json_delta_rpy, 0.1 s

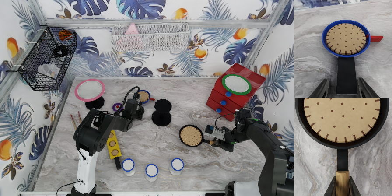R 244 -282 65, 16 41 -90, 94 -33 2, 20. L 491 105 16, 79 -22 -57, -27 -96 0, 52. Camera -116 58 874, 62 -1 -78, -1 -100 1

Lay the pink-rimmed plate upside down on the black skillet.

{"right": {"position": {"x": 2.9, "y": 4.4, "z": 12.9}, "rotation": {"roll": 0.0, "pitch": -0.2, "yaw": -1.2}, "grip": 0.00}, "left": {"position": {"x": -5.9, "y": 4.8, "z": 6.2}, "rotation": {"roll": 1.8, "pitch": -0.2, "yaw": 0.2}}}
